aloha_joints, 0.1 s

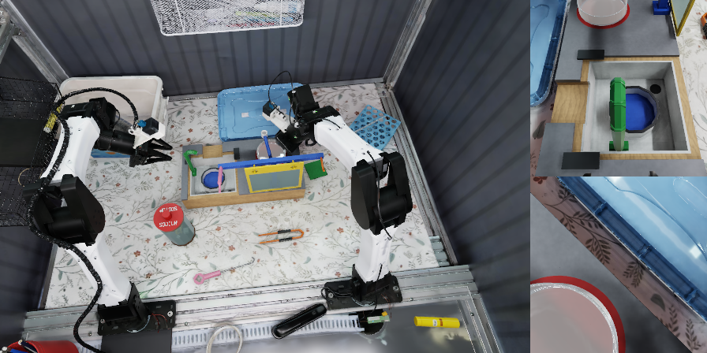R joints 16 111 88 -38 -13 -25, 452 -136 116, 38 36 -85, 70 -71 2, 25. L joints 4 120 109 -85 55 97, 397 192 186, -1 -81 -58, -100 1 0, 30. Camera -91 -49 923, 46 -3 -89, -10 -99 -2
[0.066, 2.096, 1.903, -1.482, 0.954, 1.699, 0.32, 0.282, 1.929, 1.530, -0.662, -0.233, -0.444, 0.27]

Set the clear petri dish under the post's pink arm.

[0.066, 2.096, 1.903, -1.482, 0.954, 1.699, 0.32, 0.286, 1.975, 1.535, -0.649, -0.235, -0.447, 0.26]
